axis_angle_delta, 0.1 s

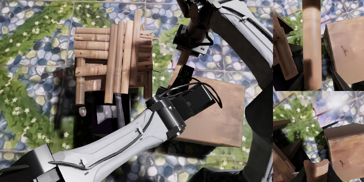R 427 -133 354, 8 -5 -100, -42 -91 2, 26. L 265 -71 352, 46 -20 -86, -42 -91 -1, 48. Camera 120 51 943, 28 -2 -96, -2 -100 1

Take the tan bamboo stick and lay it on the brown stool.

right position: 0.0 -2.5 -3.3; rotation: 0.01 0.38 0.93 2.0; gripper: 0.1
left position: -1.4 2.3 2.8; rotation: 0.19 0.29 0.94 1.9; gripper: 4.8
